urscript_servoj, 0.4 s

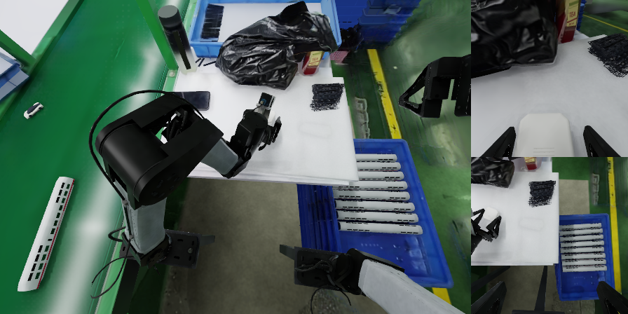R joints -12 76 97 -83 -7 -12, 275 -267 301, 48 2 -88, 4 -100 0, 95. L joints -37 121 44 54 -15 -6, 417 -29 23, 87 -33 -37, -36 -93 -1, 70. Camera 58 2 549, 37 10 -93, 12 -99 -6
servoj([-0.2045, 1.3231, 1.6998, -1.4551, -0.1159, -0.2175]) # right
rq_move(0) # right
servoj([-0.6396, 2.1079, 0.7659, 0.9503, -0.2556, -0.1052]) # left
rq_move(66) # left

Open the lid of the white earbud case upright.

servoj([-0.6371, 2.1097, 0.7659, 0.9556, -0.2581, -0.1081]) # left
rq_move(67) # left
